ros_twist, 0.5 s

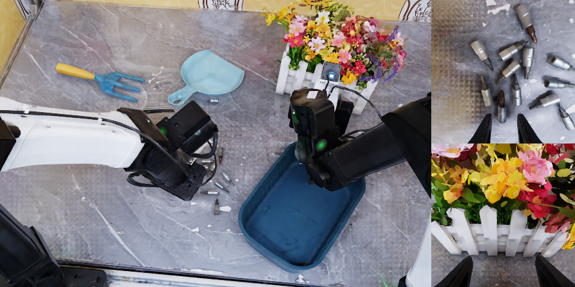R 410 -172 86, 93 -22 -31, -21 -98 4, 68. L 216 93 26, 22 -13 -97, -42 -90 3, 29. Camera -118 -4 726, 52 5 -85, 9 -100 -1

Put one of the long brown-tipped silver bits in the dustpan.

right_twist: {linear: {x: -0.002, y: 0.004, z: -0.001}, angular: {x: 0.00, y: 0.00, z: 0.00}}
right_gripper: {position: 0.067}
left_twist: {linear: {x: -0.001, y: 0.000, z: -0.002}, angular: {x: 0.00, y: 0.01, z: 0.00}}
left_gripper: {position: 0.029}
